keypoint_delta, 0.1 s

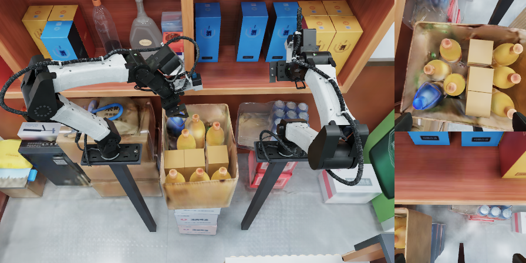R 304 701 701, -1 79 62, 100 0 2, 93. L -52 735 595, 50 86 11, 16 3 -99, 93. Camera 868, -1 84 55, 100 1 0

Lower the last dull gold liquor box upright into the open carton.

R500500500496500500505500500 L488507495484505486484512495
